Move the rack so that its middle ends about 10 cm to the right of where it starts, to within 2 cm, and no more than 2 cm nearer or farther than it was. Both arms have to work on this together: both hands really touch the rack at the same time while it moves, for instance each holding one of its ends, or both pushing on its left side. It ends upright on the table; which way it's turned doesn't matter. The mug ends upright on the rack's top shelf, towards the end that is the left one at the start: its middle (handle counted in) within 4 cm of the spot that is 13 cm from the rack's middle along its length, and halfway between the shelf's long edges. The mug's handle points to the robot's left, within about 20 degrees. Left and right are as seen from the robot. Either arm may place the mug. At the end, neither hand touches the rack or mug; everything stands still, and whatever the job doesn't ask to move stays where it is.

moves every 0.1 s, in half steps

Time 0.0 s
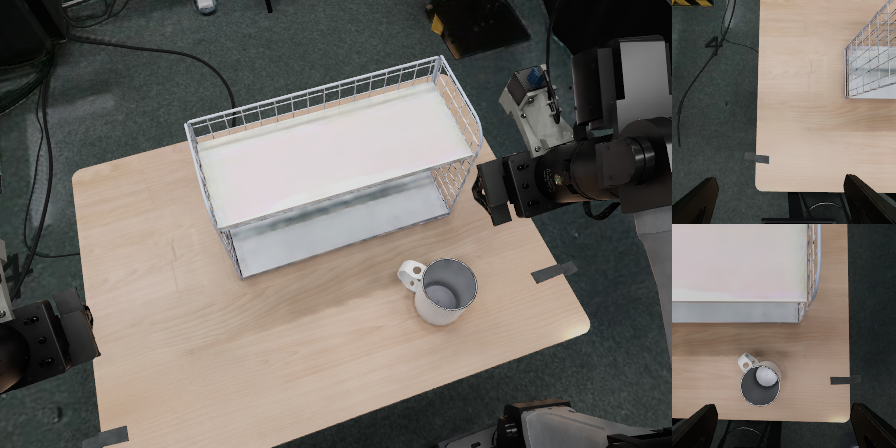C564 R555630326484588544595502532093 L426626282485587546595499532093

R498498522502500501500 L519500530504500501500
R497498547504500501500 L540500559508500502500
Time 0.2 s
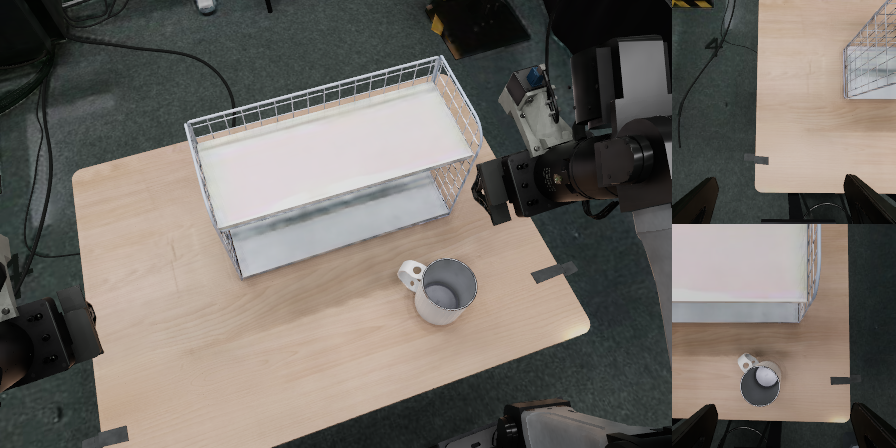C564 R555630328484589543595502532093 L428626285485587548595499530093

R496494574510500503494 L558502591515500504494
R493484585515500504494 L566506601517494505494
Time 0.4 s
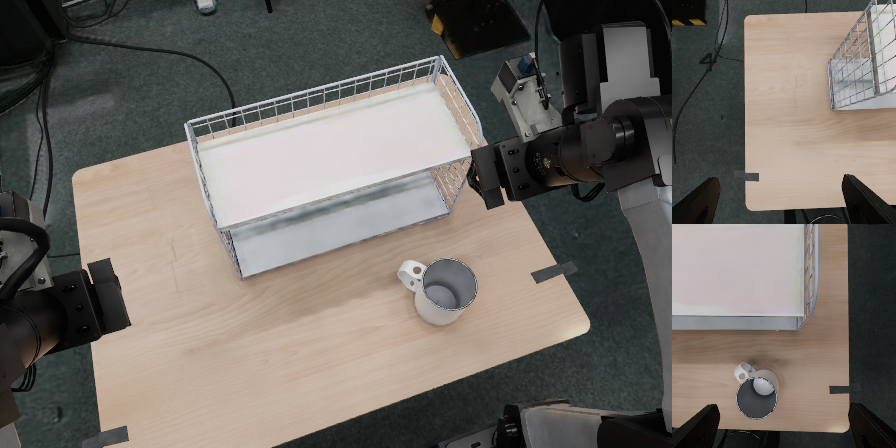C564 R554632334484588544595502532089 L434625294486584553597499526089

R493476592519502505494 L568506606521490506493
R494474596521502508500 L566506607523488506500
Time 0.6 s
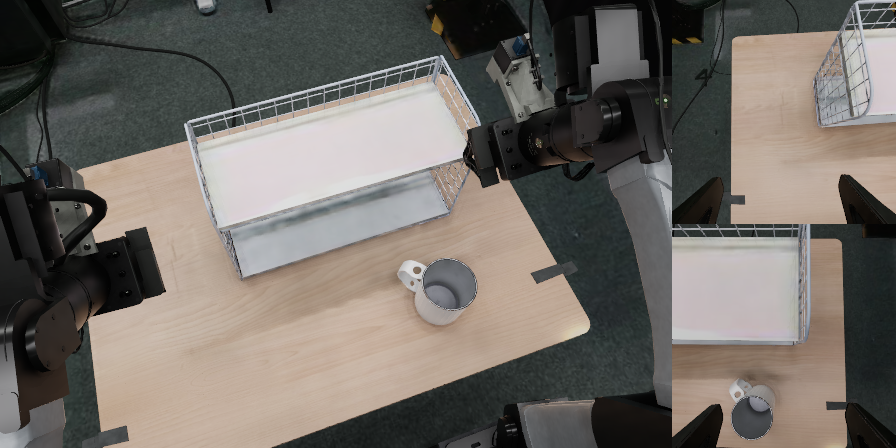C564 R553631342483586548595501532085 L441625304486579560597499524084

R495478600521502508494 L564506607523486506494
R495480600521504508495 L562508606523486506500
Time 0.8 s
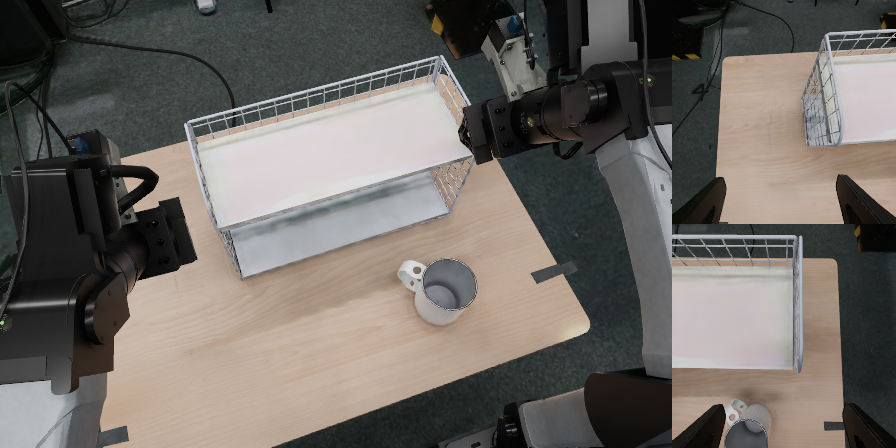C564 R552631350482583553595500532081 L448626314484574565597499524081

R495490592519504507495 L558514607521486508495
R496496584514504508500 L554518604519488507500
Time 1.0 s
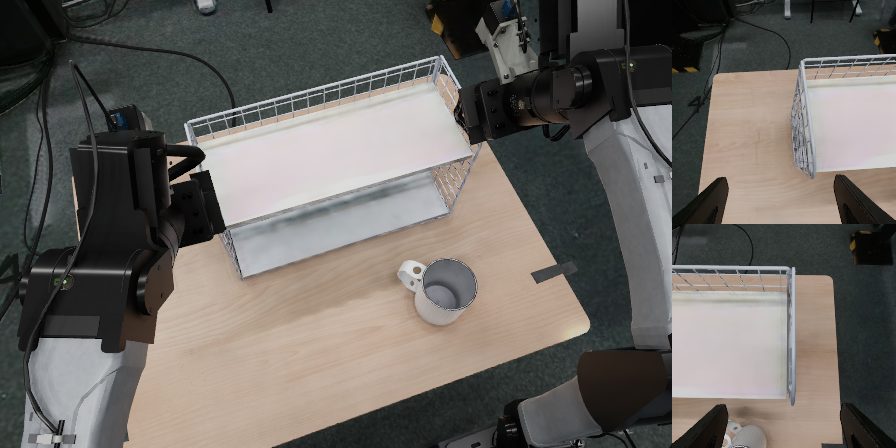C564 R552632358482581556595499532078 L454627324483569570597500525078

R496508565511504507500 L533534590511488505500
R497514557509504507500 L515540575507490504500
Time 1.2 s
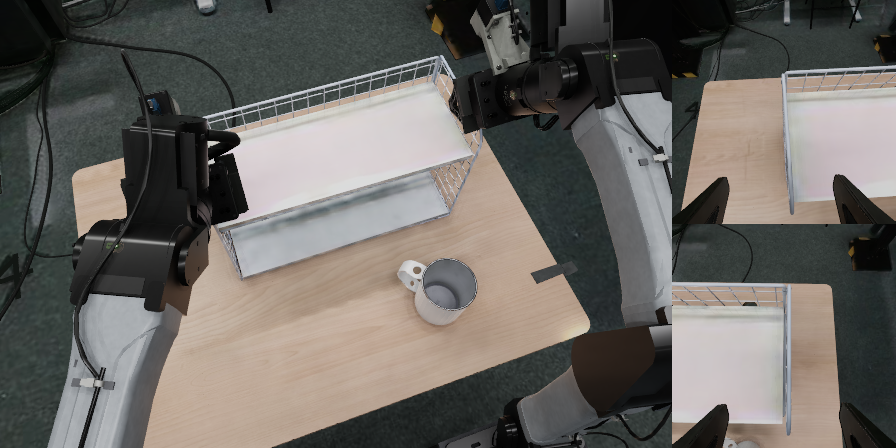C564 R551633364481579559595499532077 L457631332481568571597500526077

R497522543505504505500 L496536553505490504500
R495538532498502506500 L492538537504494501500
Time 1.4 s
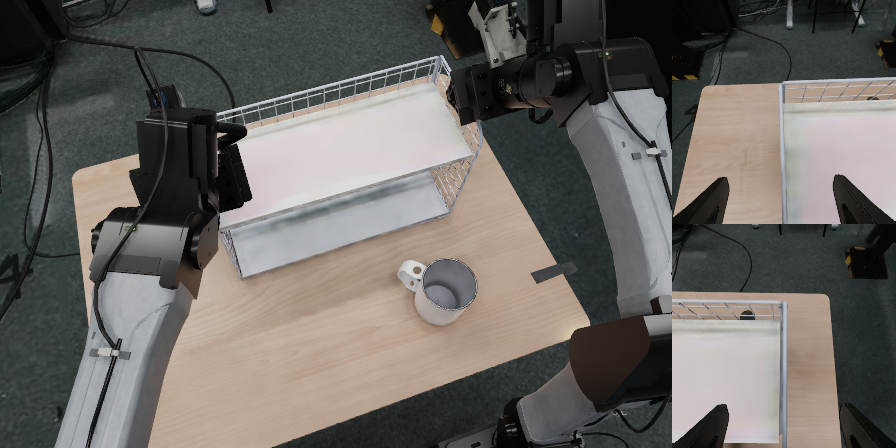C564 R551634367481577561595498532077 L457634336479566572596500527077

R497538520495502505500 L493528519
R497526510495502505500 L495518509
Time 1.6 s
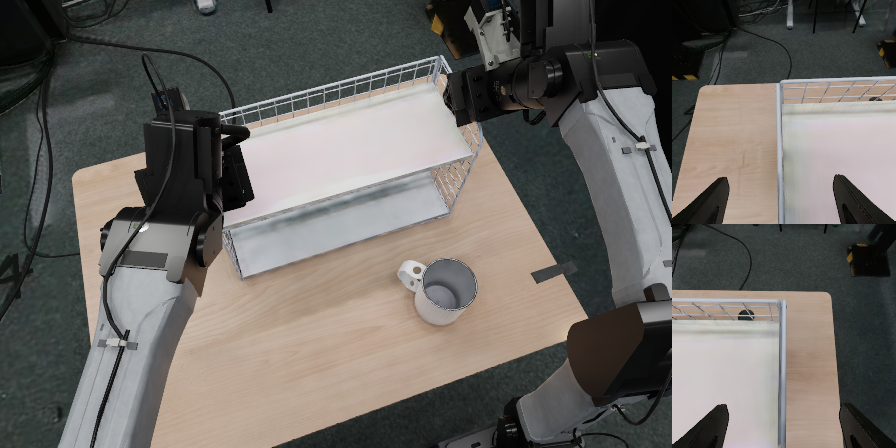C564 R550637368481578560595499532077 L457636337479566572596501528077

R499510504 L498506506
R499504504 L498502506
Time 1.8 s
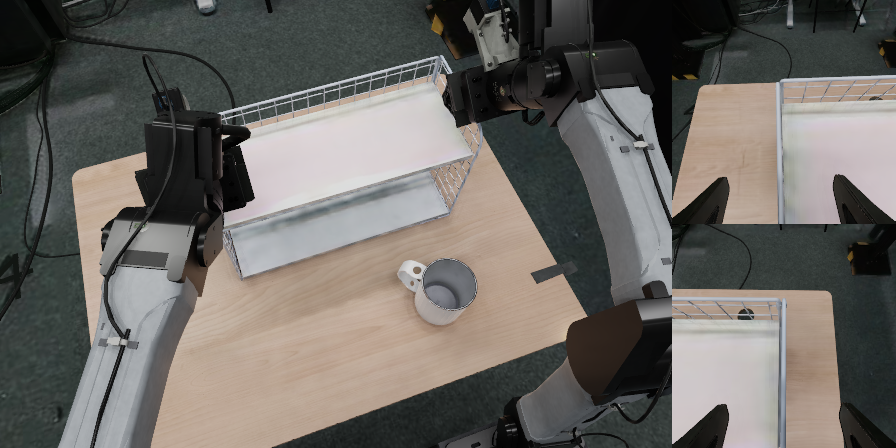C564 R550637369481578560595499532077 L457636337479567572596501528077

R499504504 L499502504
R499504504 L499502504
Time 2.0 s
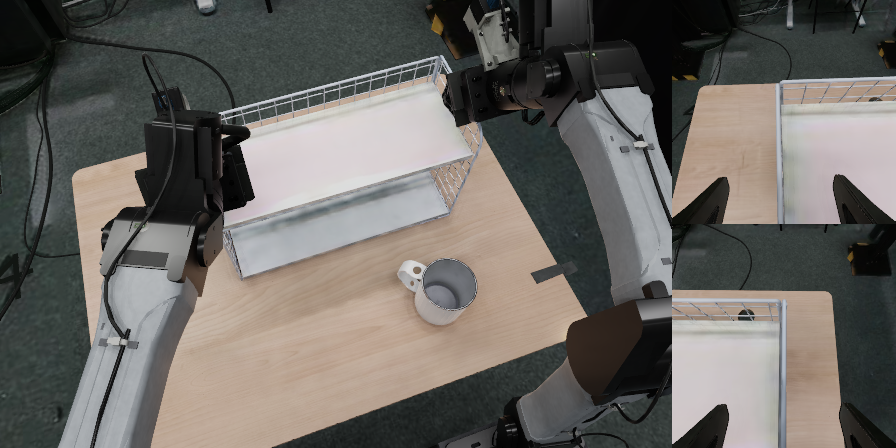C564 R550637369481578560595499532077 L457636337479566572596501528077

R499506502 L497504503
R499506502 L497504503
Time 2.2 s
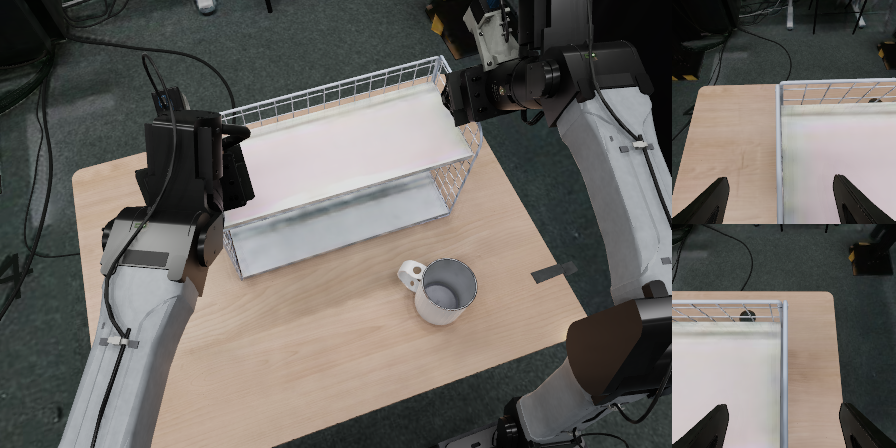C564 R550637369480578560595500532077 L457636338479566572596500528077

R502504501
hold
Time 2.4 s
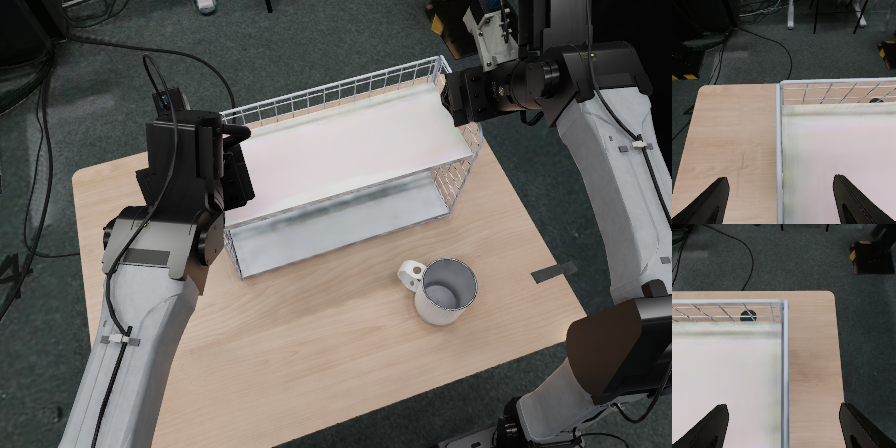C564 R550637369479578559595501531077 L457637338479566572596500528077

hold
hold
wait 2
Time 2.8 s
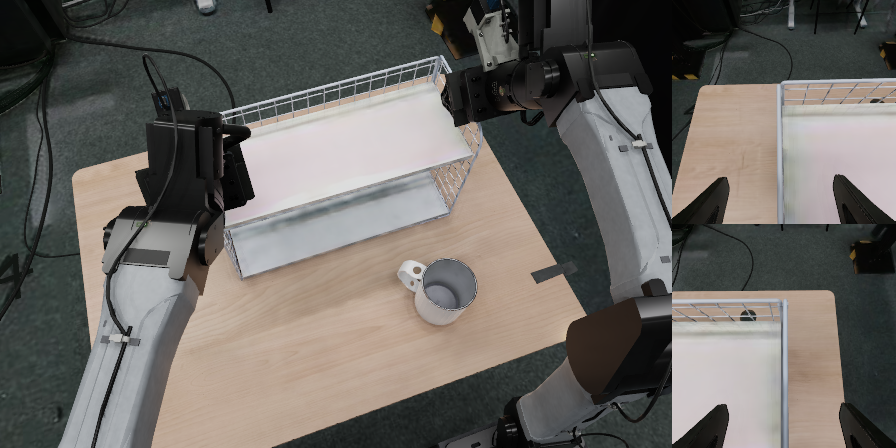C564 R550638369480578559595501531077 L457637338478566572596500529077

hold
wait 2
R496518513 L492516512
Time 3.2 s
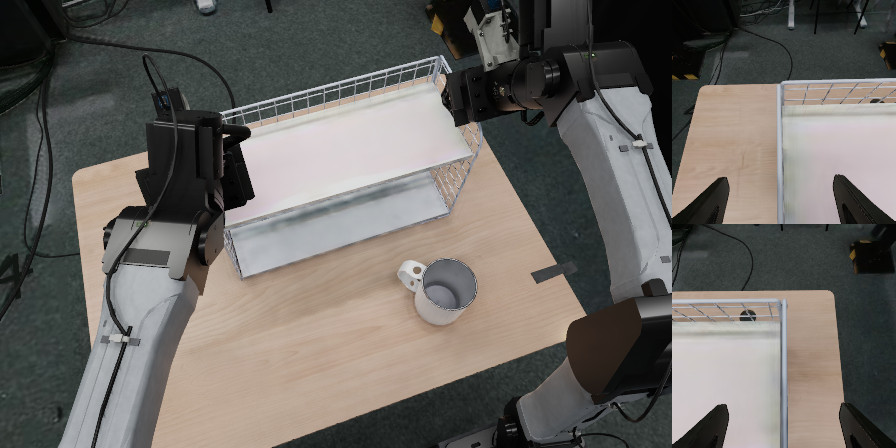C564 R550638369480577560595501531077 L457637338478566572596500529077

R491536525 L487532525
R489548526 L486544527
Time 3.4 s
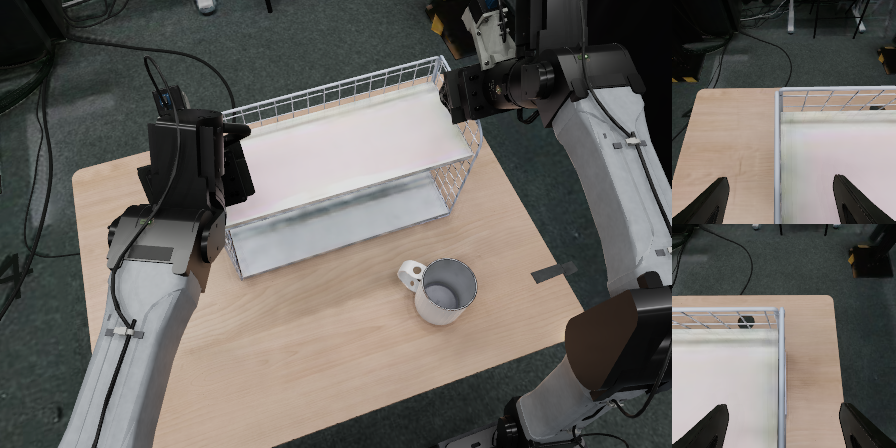C564 R550639371479576561595501531077 L457638340478564573596500529077

R488550520 L486548521
R491528510498500499482 L495528511496502501482
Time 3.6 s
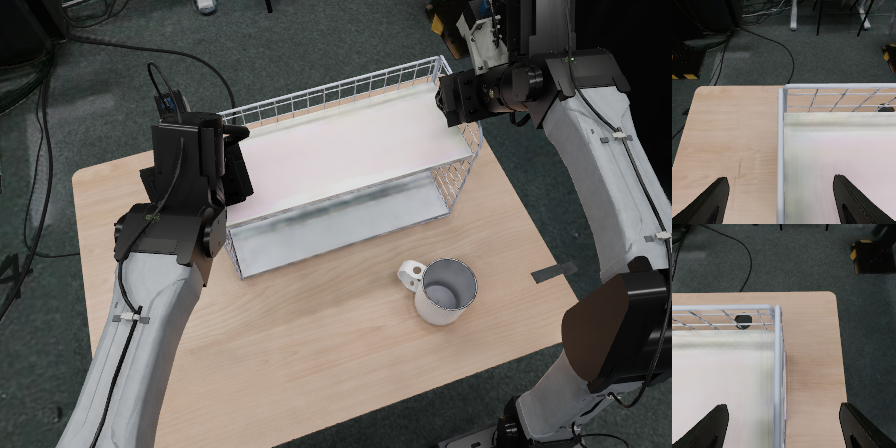C564 R550645374480578560595501531073 L455643342477566572595500530072

R491510502501500498482 L499512504498504501482
R490500499501500498492 L499500502500504500492
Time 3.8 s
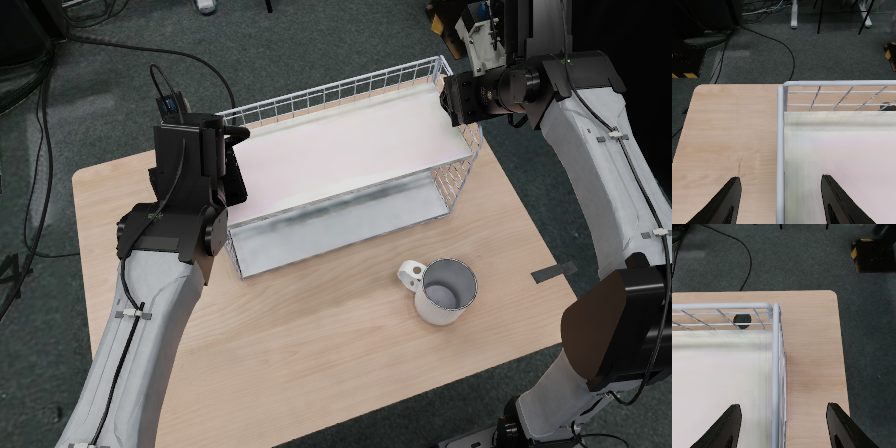C564 R550646374480578559595502531060 L455644343477566572595500530060

R490498497
R492496498
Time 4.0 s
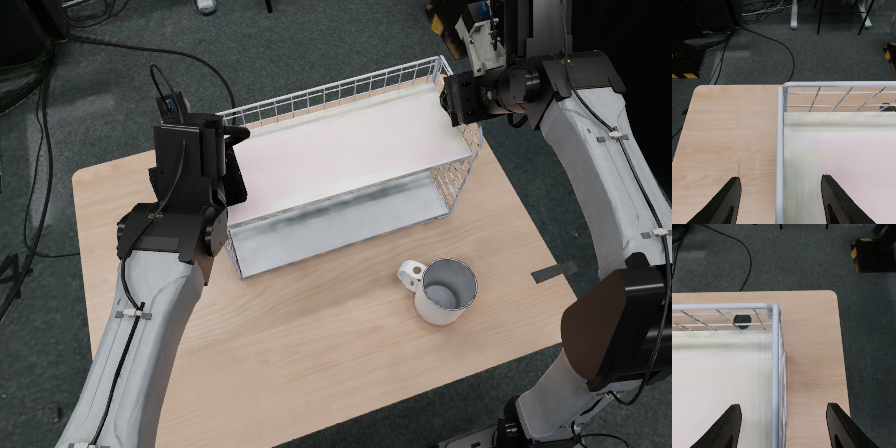C564 R550646374480578560595502530060 L455644343477566572595500530060

R494496498
R496496499501500498460 L500500500500504500460
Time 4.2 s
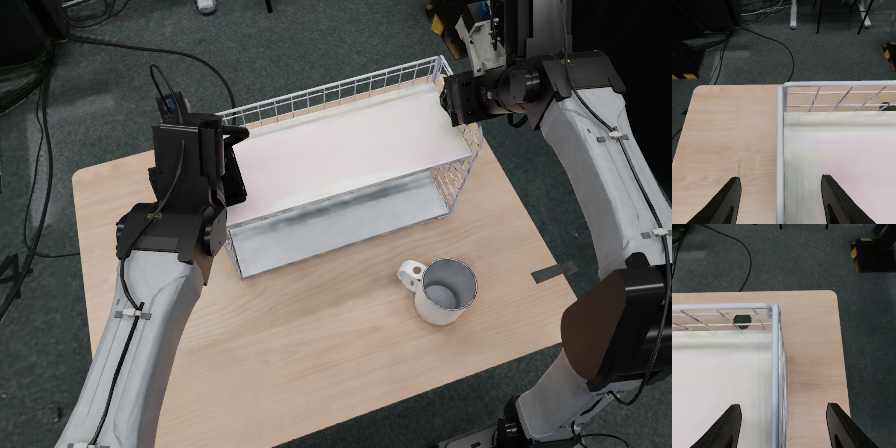C564 R550646374480578560595502530060 L455644343477566572595500530060

R494496498501500498460 L500498500500502500460
R494496498500500500463 L501498498500502500462
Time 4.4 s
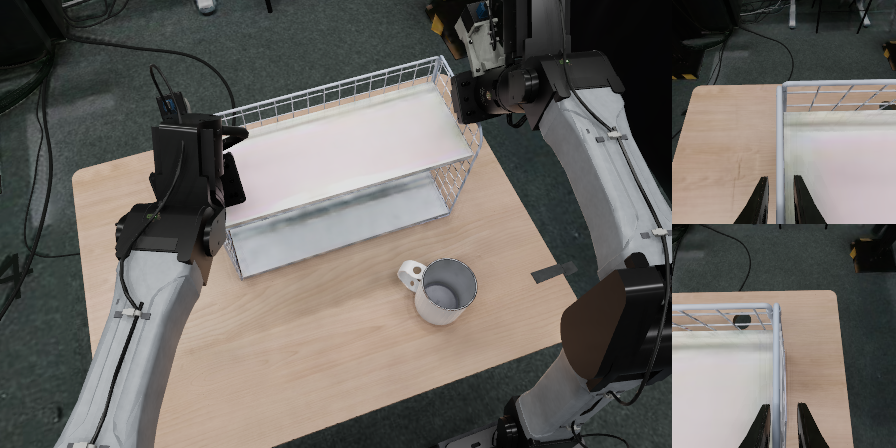C564 R549646374480578559595502531013 L455644343478566572596500529013

R496496499500498500480 L501496498500500500480
R502496501 L499498498500500500495
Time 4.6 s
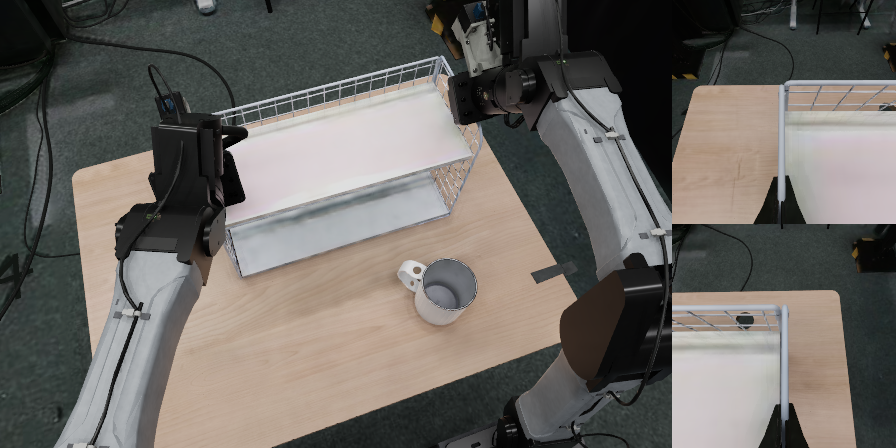C564 R548646374479578559595502531004 L455644343477566572595500530004

R504496501
R504496501
R502496501
R500470500 L501474498
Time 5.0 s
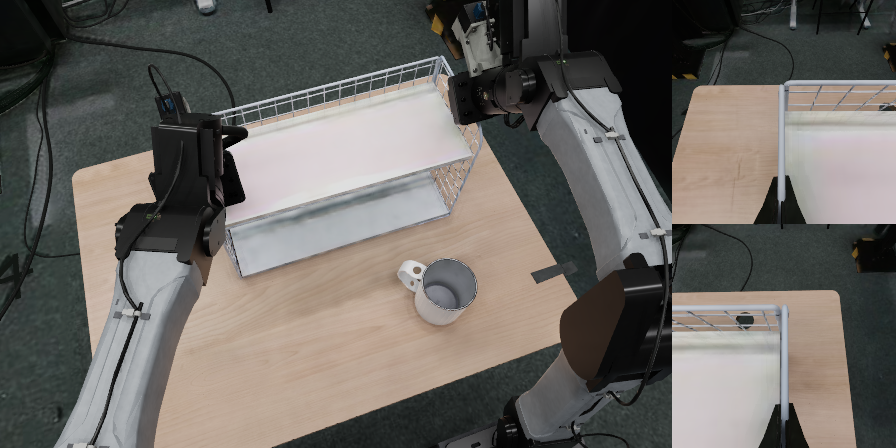C564 R548646374479578559595502531004 L455644343478566572596500530004

R500444500 L500448500
R507428506 L507428504
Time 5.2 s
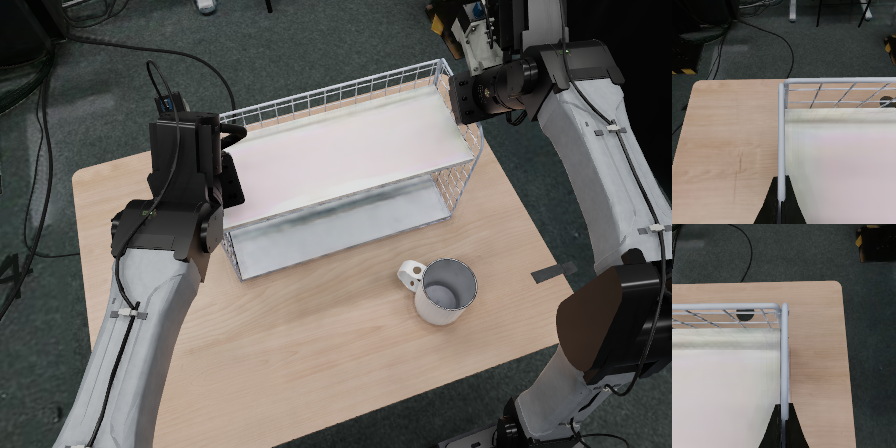C564 R549645372480582554595503531004 L455644341479570569596500529004

R510410517514500502497 L513412514508500502497
R540412528520500501497 L540412528513500504497
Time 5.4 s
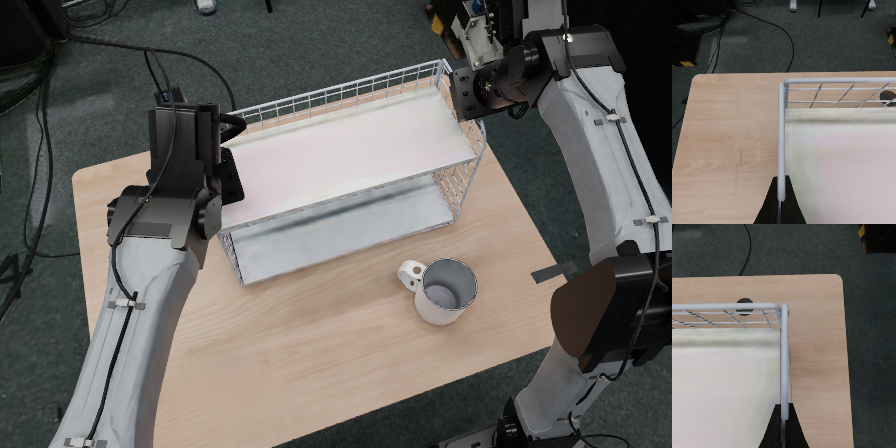C564 R549645372481584550595503530004 L456643341479573565596501529004

R568410538524500503497 L564412538519500505497
R597412547528498504497 L591418546521500506497
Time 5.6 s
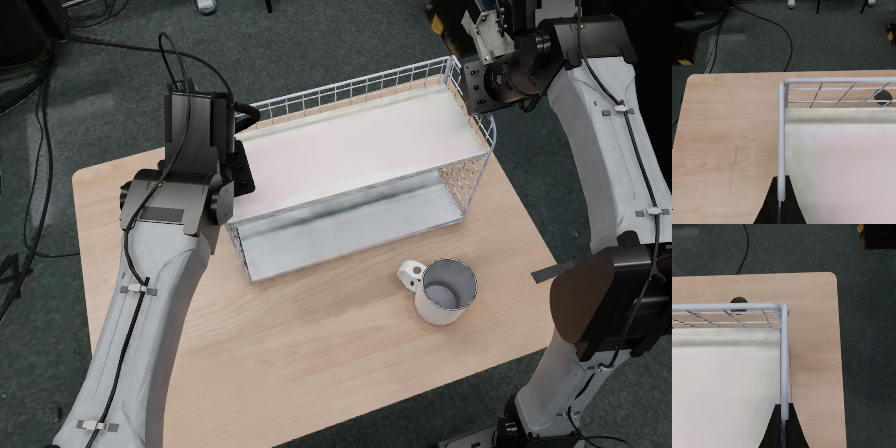C564 R555644374482585549595503530004 L461642344480574565596501529004

R608414551528498504497 L604420545523498506497
R591420546530496504497 L587422538523496506497
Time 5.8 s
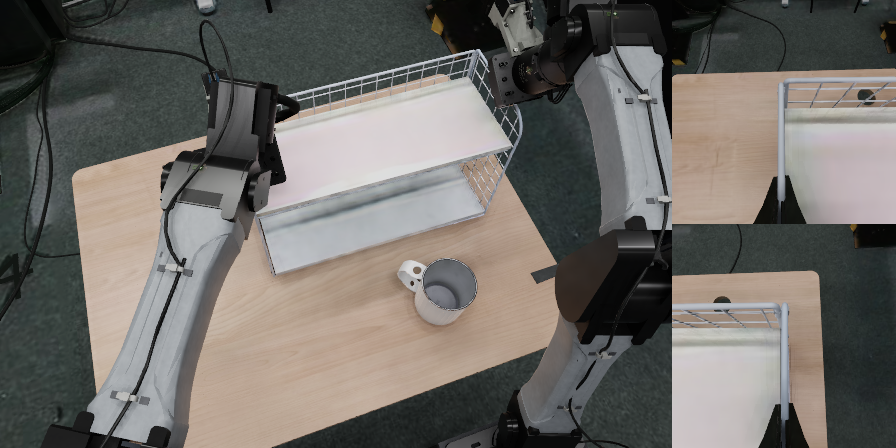C564 R562644376483586549596503529004 L469643347481574565596500528004

R572424541529496506497 L568424531525496509497
R541440530528496506497 L538438519521496508497
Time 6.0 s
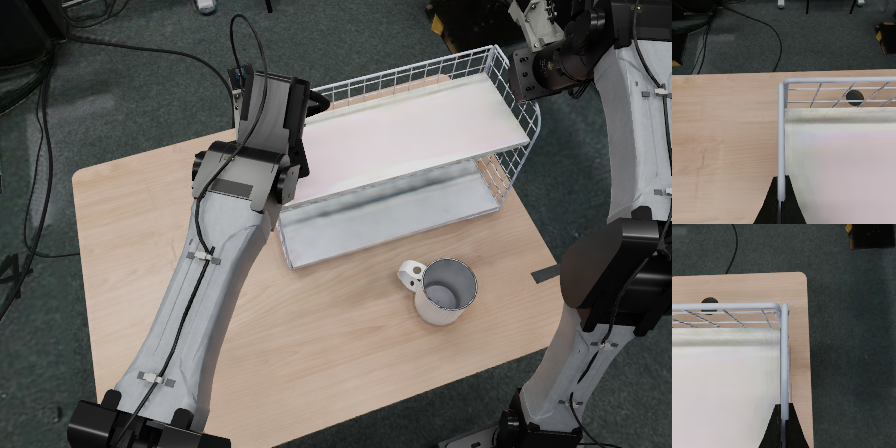C564 R570644379483585549596502529004 L477643349481573565596500528004

R518442524529496506497 L515440512523494508497
R508456517528496506497 L504456509521496508497
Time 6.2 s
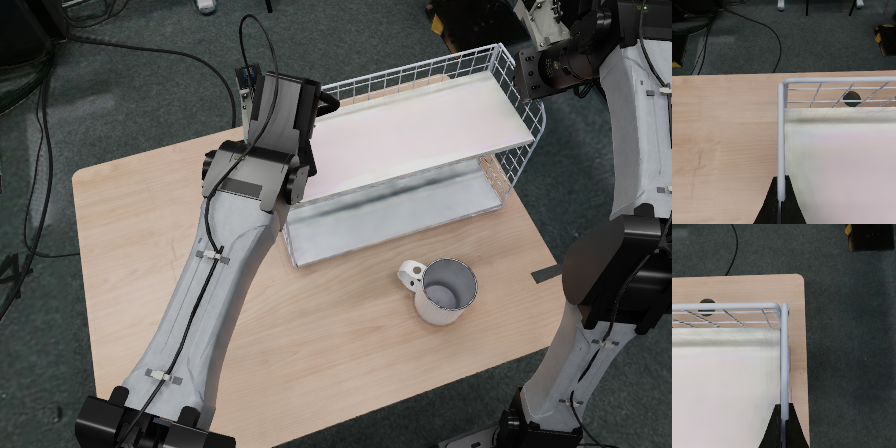C564 R572645380482585550596503530004 L478643350481573566596500528004

R503470513526498505497 L500470508519496507497
R506478502520498503497 L500480500515498506497
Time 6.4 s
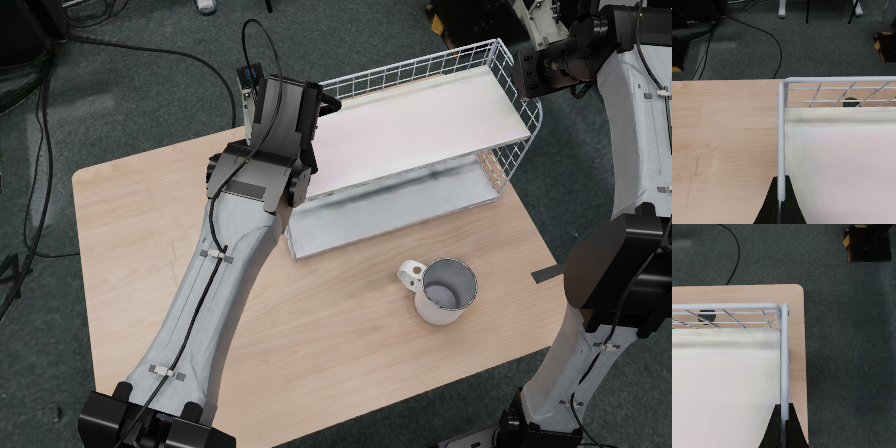C564 R571645382481582554595502530004 L478644352480570568596500529004

R505488495514500502497 L500488494511498505497
R504494495512498501497 L498494491509498507497
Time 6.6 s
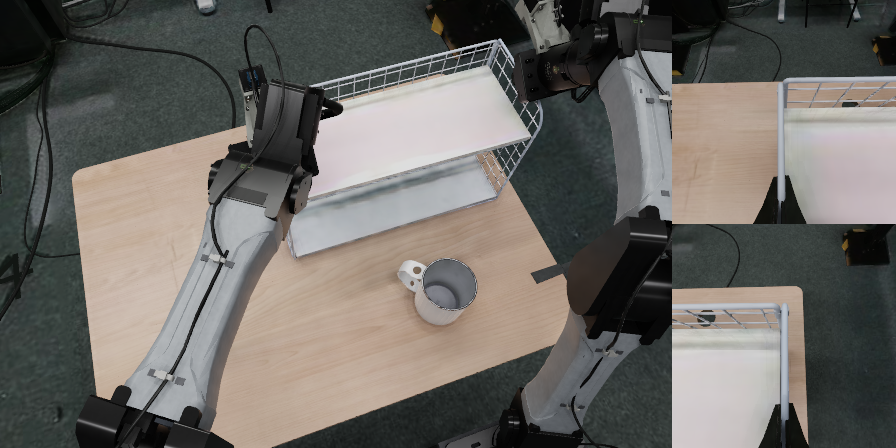C564 R572646382480580557595502530004 L478644352480568570596500528004

R503500497510498501497 L498502493507496504497
R503500497506498500497 L498500493505496504497
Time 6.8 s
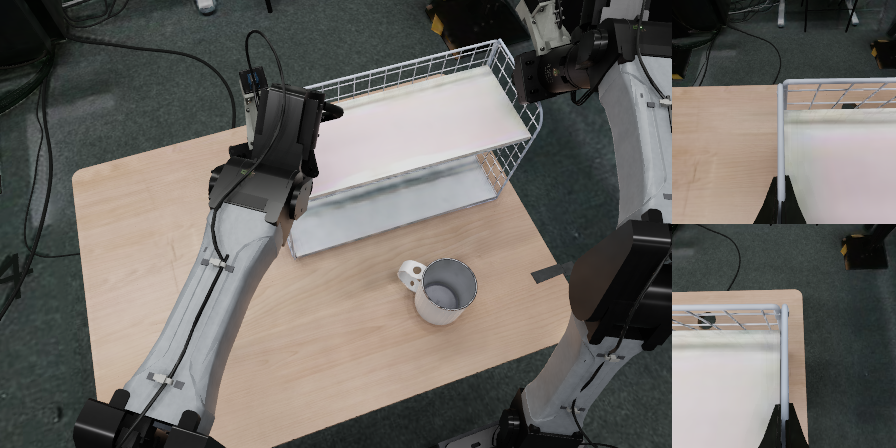C564 R572646382480579558595502530004 L478644352479566572596500528004

R503500497 L498500491
R503498497 L498500491
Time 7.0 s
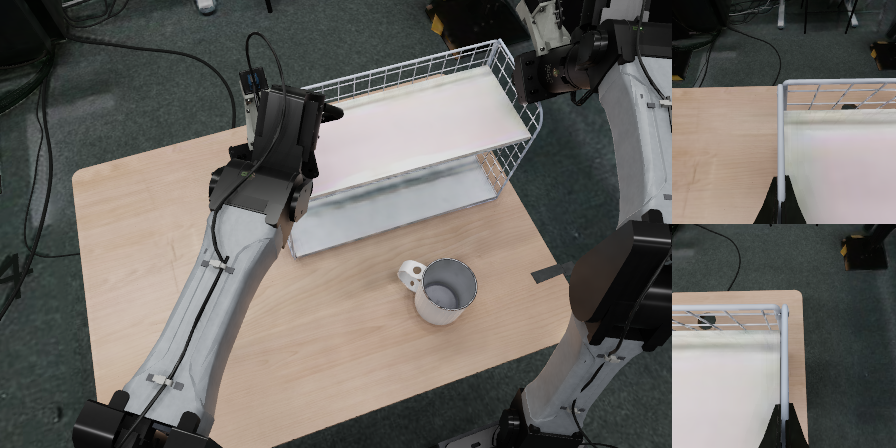C564 R572646382480579558595502530004 L478644352479566572596500528004

R503498497 L498500491
R503500497 L498500491
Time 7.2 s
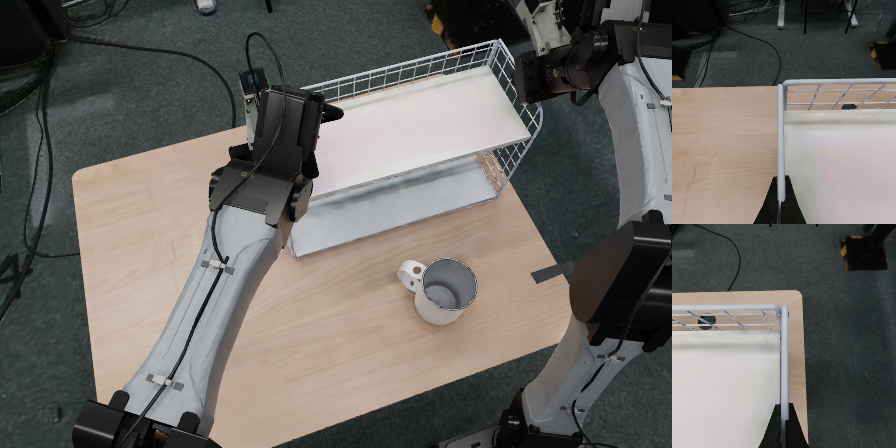C564 R572646382480578559595502530004 L478644352479566572596500528004

R503500497 L498500491
R503500497 L498500491
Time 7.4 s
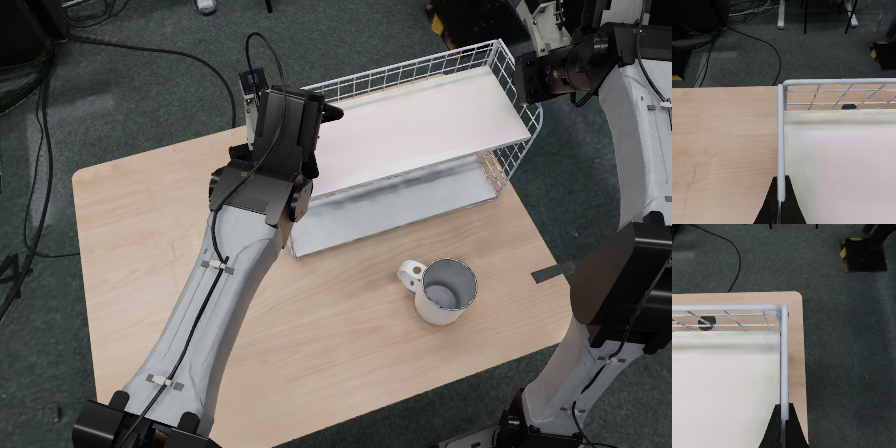C564 R572646382480578559595502530004 L478644352479566572596500528004

R503500497 L498500491
R503500497 L498500491
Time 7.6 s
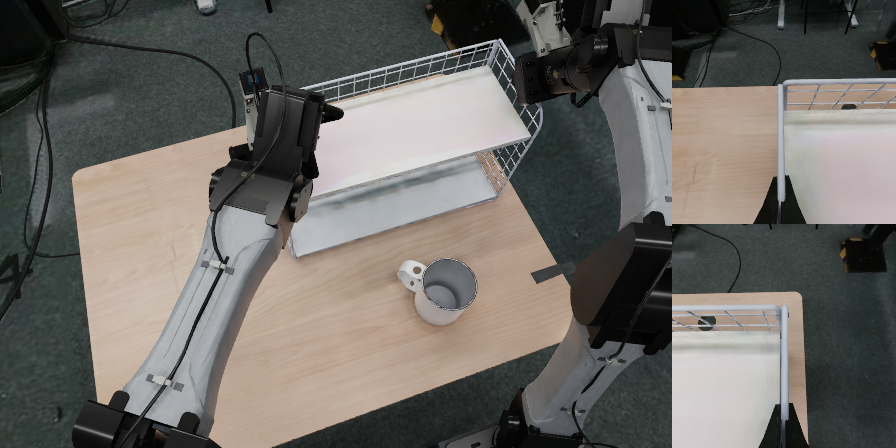C564 R572646382480578559595502530004 L478644352479566572596500528004

R503500497 L498500493
R503500497 L498500491
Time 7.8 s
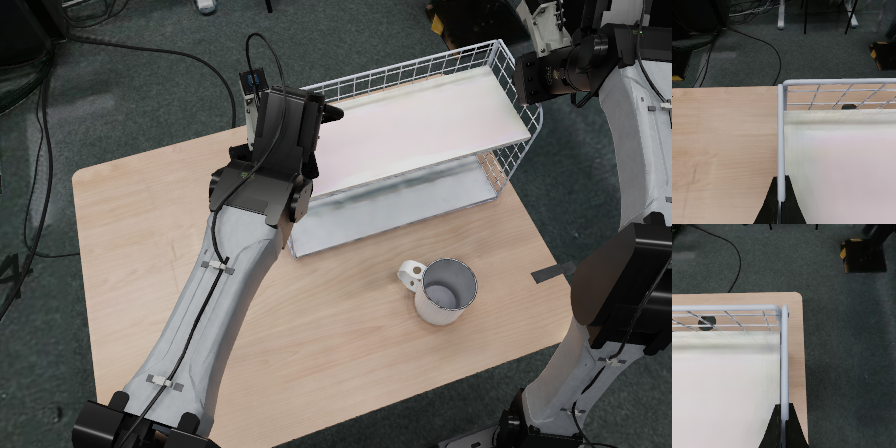C564 R572646382479578559595502530004 L478644352479566572596500528004

L498500493
L498500493
L498500493
L498500493
R502498499501500498525 L498500493499496502525
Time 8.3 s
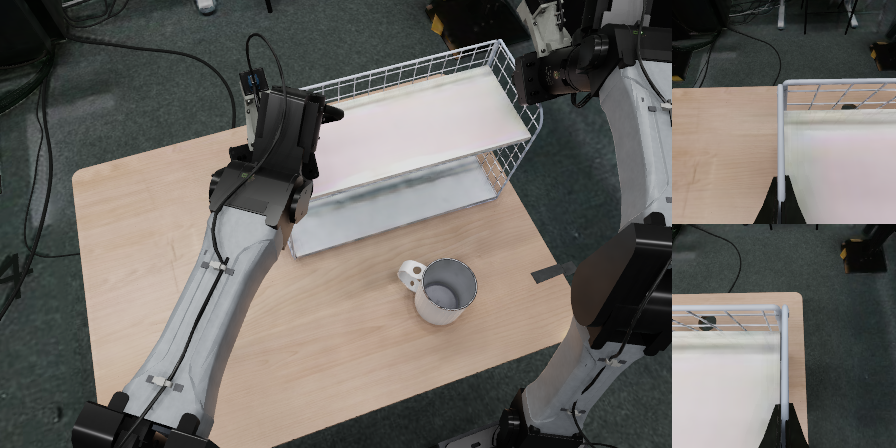C564 R572646382479578559595501531008 L478644352479566572596500528008

R502498499501500498525 L498500493499496502525
R501496498499502502516 L499496496499496502516
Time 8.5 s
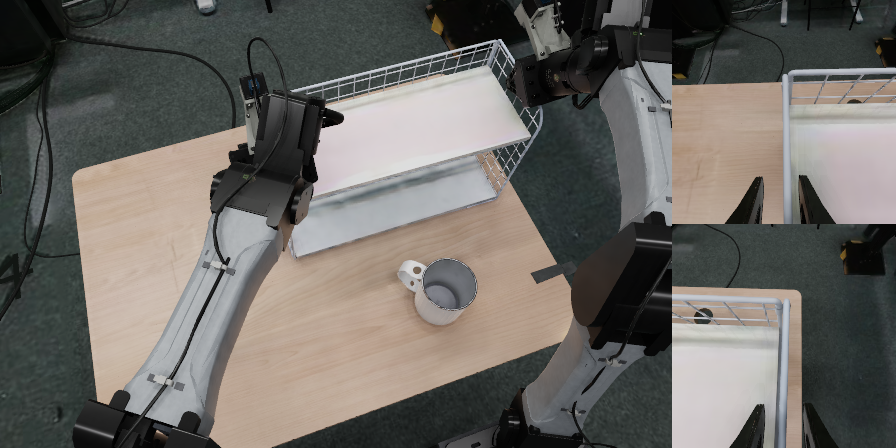C564 R572646382480578559594498534028 L478646351477567571596502529027

R498492501500506506500 L502488501
R496492501500506506500 L506486502
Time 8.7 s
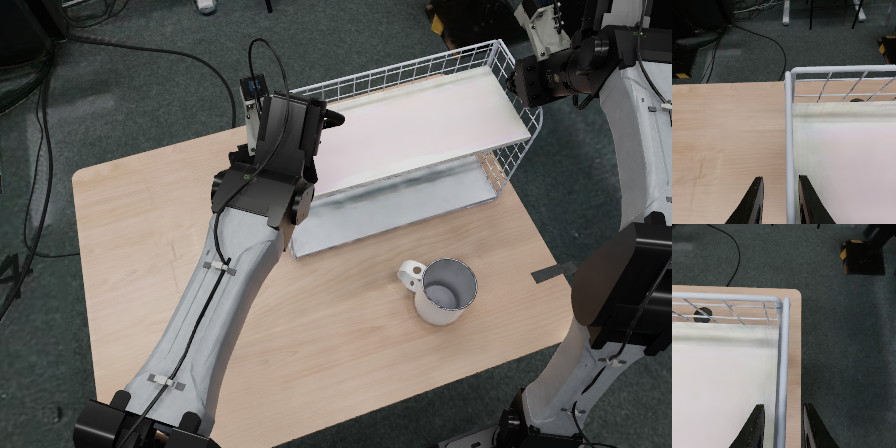C564 R573646382480579559594498534028 L477646350476567570596503529027

R496492501500506506500 L505486504
R501456490500506506537 L508450492505500497537
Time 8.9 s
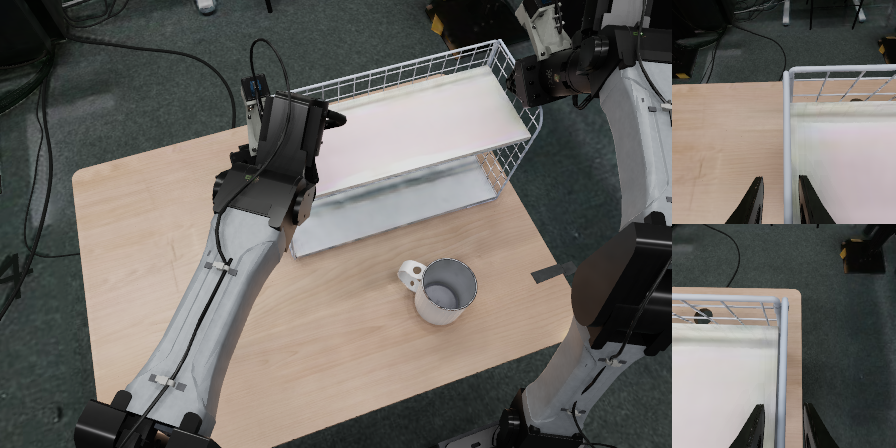C564 R572647381480579557595500532038 L478646350476568570596504529037

R504420478501504504537 L509414482505500497537
R515390461510502503540 L520390458509500496540
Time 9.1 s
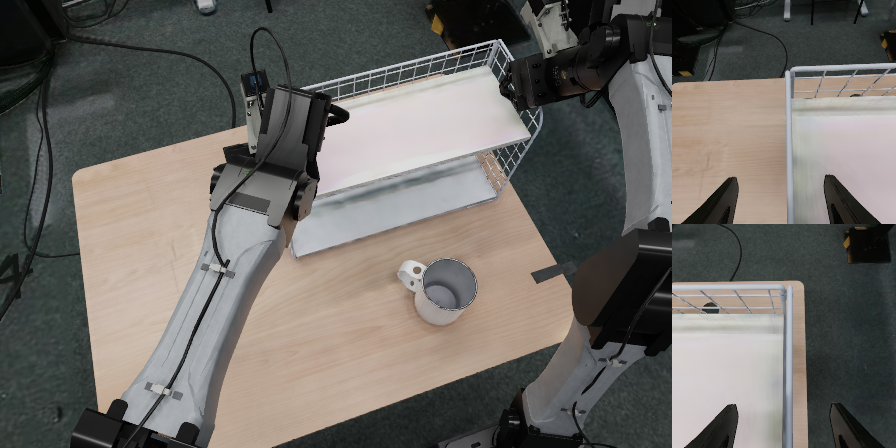C564 R573641377480581556595502531071 L478641347476569569596505529070

R523386446514500502528 L525386438512500495528
R514428411508498502515 L494412409506498493516
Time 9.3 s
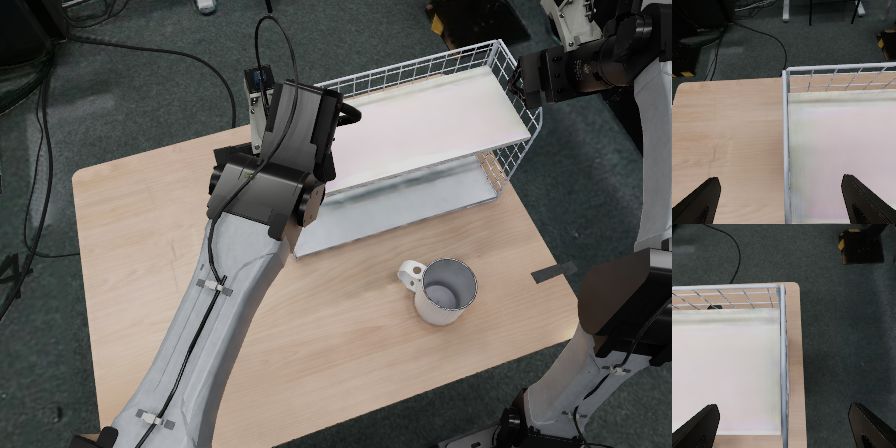C564 R575636373481580556596503529090 L480636343476569568596505528089

R500454394510496501500 L460426396504498493500
R478496376508494500500 L421452387496496491500
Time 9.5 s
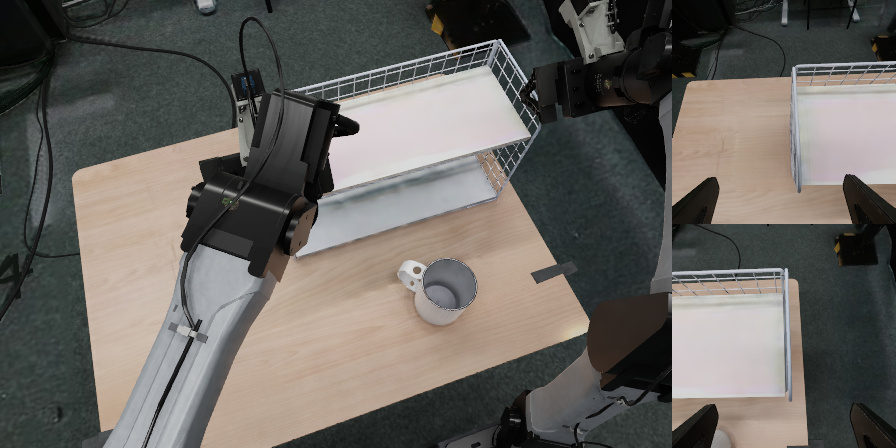C564 R576630364482579559596502528092 L480628334478568570596503528092

R469528377506492502500 L403480386486496492500
R465552380503492503500 L392502396480498490500
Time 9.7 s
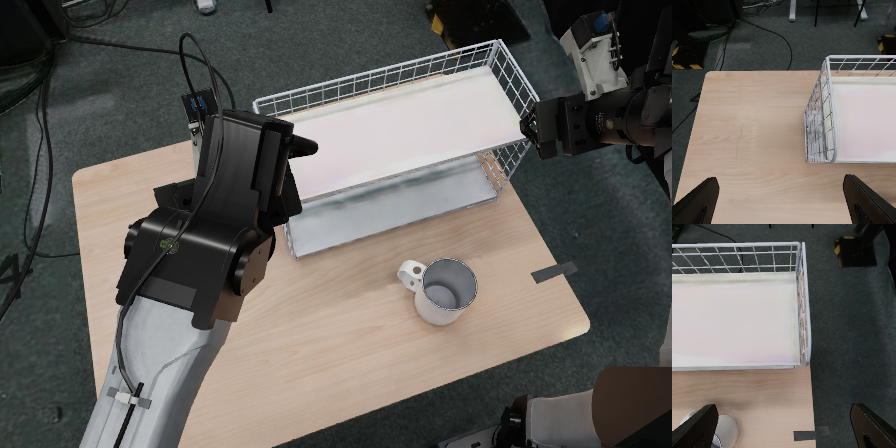C564 R574632349482577561596500529092 L468623321476570567595501532092

R462562384503494503500 L399512400476502489500
R456566388503494503500 L403514401474506489500
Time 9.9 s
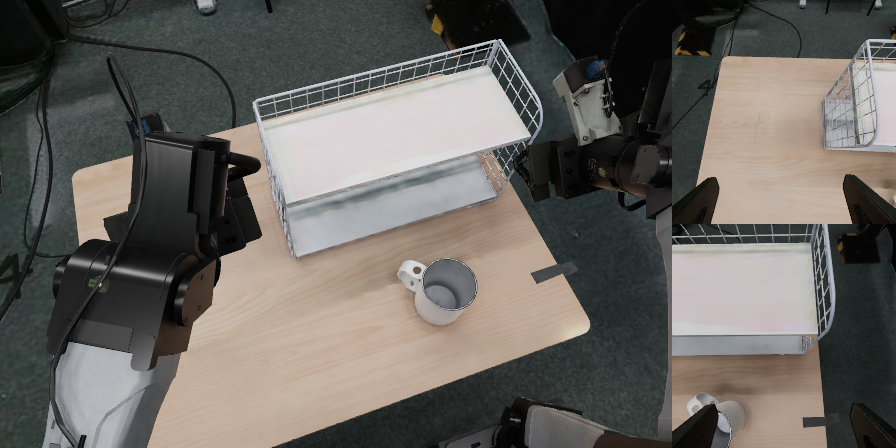C564 R571637338481576562596500529092 L458623312476575562594501535092

R451568391505494504500 L405510401474510489500
R443574397503494505500 L406510404477512487500
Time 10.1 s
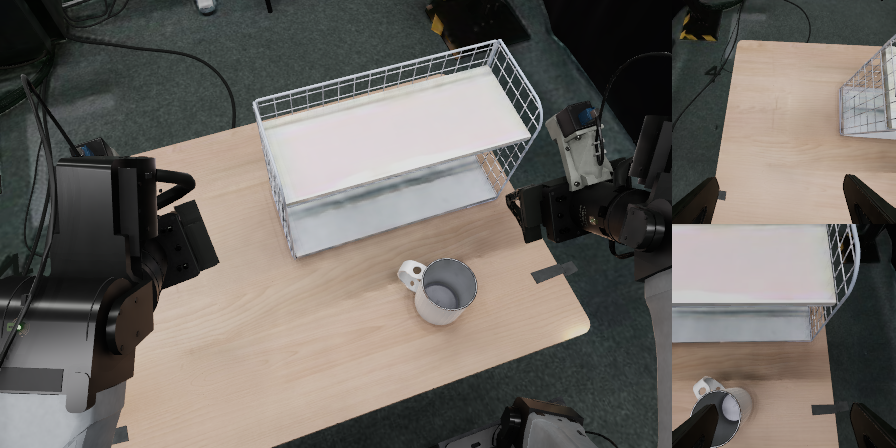C564 R568642328481575564596499529092 L447623303476579556593501538092

R438580400503494505500 L408510404478514488500
R436584408501496504500 L418512413480516488500
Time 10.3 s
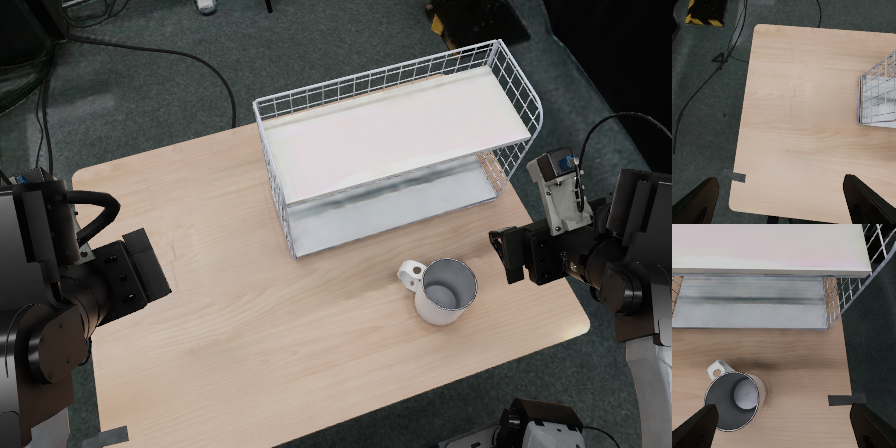C564 R562649318478573565595500532092 L437623294477583550592501540092

R440588411501498504500 L426510422484520489500
R446592419 L445506443490522491500
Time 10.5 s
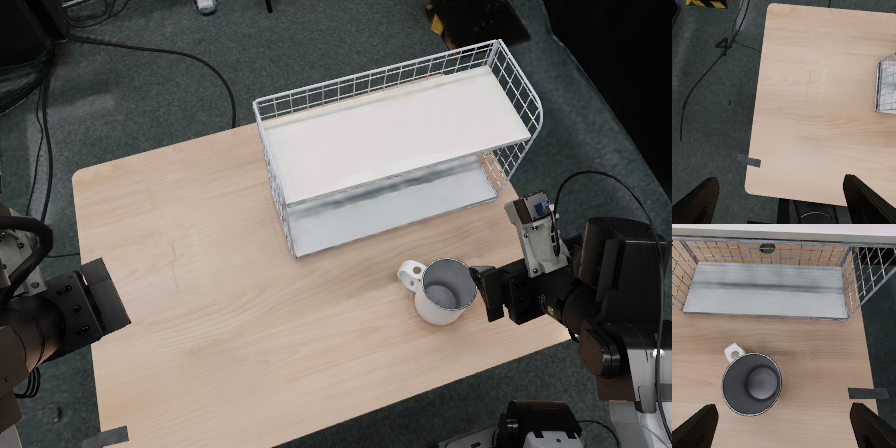C564 R556655309475572565593500536092 L429624286479587545591501541092

R453594423498506501500 L459498460496522493500
R469588446496512501500 L484490483503520497500
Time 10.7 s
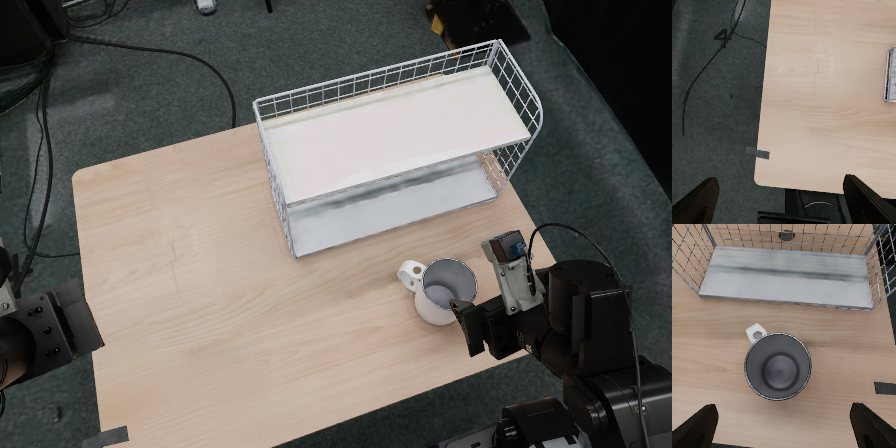C564 R550663301471571564592501540092 L425625282481589543592501539092

R487582465496518499500 L500488500507518498500
R500564500496520499500 L508490508507514498500
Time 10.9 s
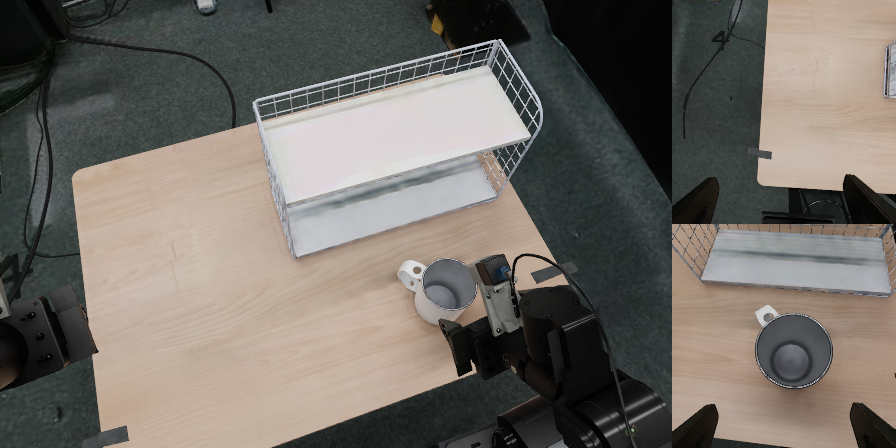C564 R549668298471572563592501540092 L425625282482588543593501536092

R504548524498518499500 L507490506505510497500
R505532528499514498500 L503490505505506497500
